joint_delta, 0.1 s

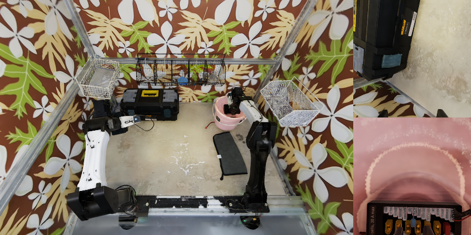R joints 0 133 120 -51 0 -1, 558 -298 103, 43 0 -90, 0 -100 0, 15. L joints 11 74 80 -56 15 86, 337 334 277, 64 -12 -76, -76 -21 -61, 45. Camera -116 65 882, 63 0 -78, 0 -100 0

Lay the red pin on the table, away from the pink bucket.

R500473537459500500499 L500500500500500500501
